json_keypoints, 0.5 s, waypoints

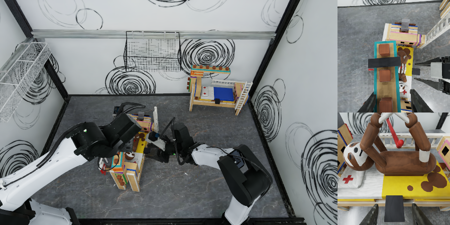R 292 21 122, 15 89 -44, 99 -17 0, 44. L 255 110 283, 64 1 -77, -3 -100 -4, 44. Camera -131 -49 897, 64 -2 -77, -1 -100 1
{"right": {"points": [274.0, -85.3, 174.4, 260.4, 26.3, 121.7, 323.2, 15.7, 121.7]}, "left": {"points": [179.0, 108.4, 375.6, 254.4, 77.6, 281.9, 256.1, 141.8, 284.2]}}

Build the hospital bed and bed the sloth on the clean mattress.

{"right": {"points": [272.6, -85.2, 177.1, 258.6, 26.5, 124.6, 321.8, 16.3, 125.2]}, "left": {"points": [175.3, 107.0, 377.0, 247.9, 68.3, 284.7, 255.3, 126.7, 284.8]}}
